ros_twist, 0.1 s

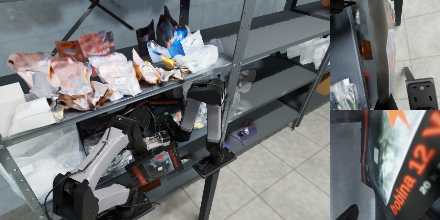R 319 -140 54, 90 -28 -33, -35 -4 -94, 71. L 69 83 161, 8 -38 -92, -97 18 -16, 3. Camera -467 357 856, 66 -43 -61, -55 -84 0

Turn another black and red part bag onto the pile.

right_twist: {linear: {x: 0.000, y: -0.004, z: 0.000}, angular: {x: 0.00, y: 0.00, z: 0.00}}
right_gripper: {position: 0.072}
left_twist: {linear: {x: 0.000, y: 0.000, z: 0.000}, angular: {x: 0.00, y: 0.00, z: 0.00}}
left_gripper: {position: 0.000}
